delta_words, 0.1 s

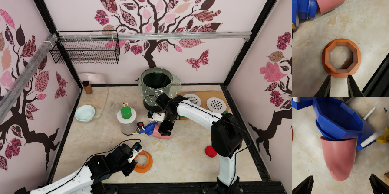R 102 804 449, -15 99 4, 32 1 95, 91. L -70 810 265, 45 80 40, 66 0 -76, 28. Camera 905, -1 76 65, 100 1 0

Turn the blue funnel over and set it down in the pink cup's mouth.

R left 5 down 9 tipaway 0 open 1 L right 0 close 1
